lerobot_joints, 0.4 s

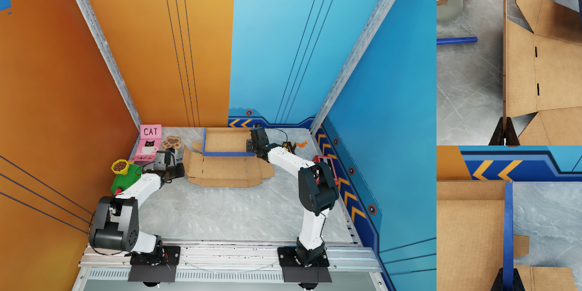R joints 23 113 82 -13 17 15, 512 -144 136, 77 0 -64, 0 -100 0, 8. L joints -5 84 45 -12 13 -16, 367 236 95, 60 -27 -75, 0 -94 34, 2. Camera -123 40 882, 64 1 -77, 1 -100 0
{"right_j1.pos": 22.7, "right_j2.pos": 112.6, "right_j3.pos": 82.3, "right_j4.pos": -12.5, "right_j5.pos": 17.4, "right_j6.pos": 15.4, "right_grip.pos": 9, "left_j1.pos": -5.0, "left_j2.pos": 83.5, "left_j3.pos": 45.4, "left_j4.pos": -12.4, "left_j5.pos": 12.7, "left_j6.pos": -16.5, "left_grip.pos": 3}

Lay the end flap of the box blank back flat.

{"right_j1.pos": 20.4, "right_j2.pos": 123.5, "right_j3.pos": 95.8, "right_j4.pos": -16.1, "right_j5.pos": 15.0, "right_j6.pos": 13.3, "right_grip.pos": 0, "left_j1.pos": -7.2, "left_j2.pos": 67.0, "left_j3.pos": 33.1, "left_j4.pos": -17.8, "left_j5.pos": 11.3, "left_j6.pos": -18.6, "left_grip.pos": 0}
